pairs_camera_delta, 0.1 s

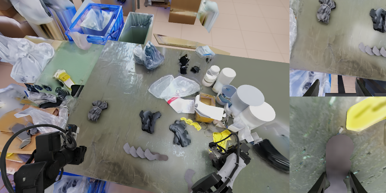R 437 408 868, 0 54 84, 93 -31 20, 37. L -291 229 630, 4 7 100, 100 6 -4, 55. Camera 963, 0 -54 -84

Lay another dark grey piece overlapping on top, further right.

R: position x=-1 y=-5 z=-8 rotation rx=+0.0 ry=+0.0 rz=+0.5 grip=-10 | L: position x=+0 y=+0 z=+0 grip=+1
